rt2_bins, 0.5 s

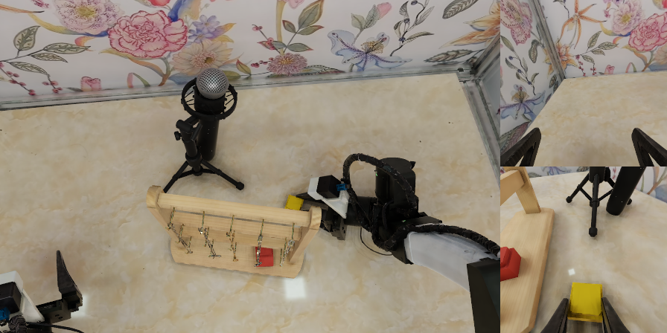R 459 -119 24, 30 89 -35, 94 -33 -3, 31. L 361 340 142, 97 22 -9, 20 -96 -19, 93. Camera 233 -2 766, 39 -3 -92, -9 -100 -1

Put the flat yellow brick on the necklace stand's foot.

0 59 82 163 119 129 51 202 128 128 128 128 128 128 0
